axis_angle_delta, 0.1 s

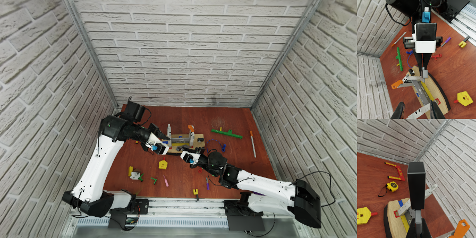R 220 19 254, 62 77 -15, 67 -42 61, 5. L 195 105 368, 6 -77 -64, -67 44 -60, 31. Camera -107 56 915, 62 -1 -79, 1 -100 2

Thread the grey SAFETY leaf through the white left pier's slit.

right position: 0.3 0.4 1.5; rotation: 1.00 0.02 0.00 2.4; gripper: 0.0
left position: 0.0 -1.5 -1.4; rotation: -0.08 0.97 -0.22 1.4; gripper: 3.0
